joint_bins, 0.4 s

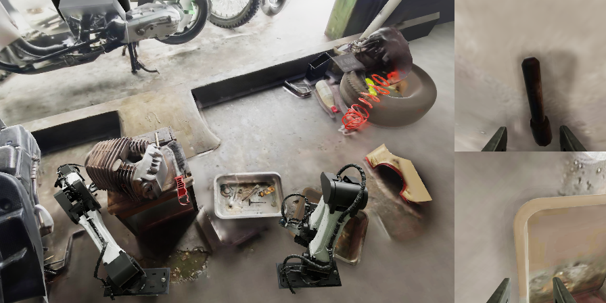R joints -13 116 9 31 4 -74, 173 -343 -240, 23 -13 -97, 84 -48 26, 37. L joints 40 179 141 -45 -12 80, 395 666 -328, -4 23 -97, -64 -75 -16, 46. Camera -143 -3 865, 56 -3 -83, -4 -100 0

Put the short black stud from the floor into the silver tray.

128 128 128 128 128 128 103 128 129 130 127 128 128 123
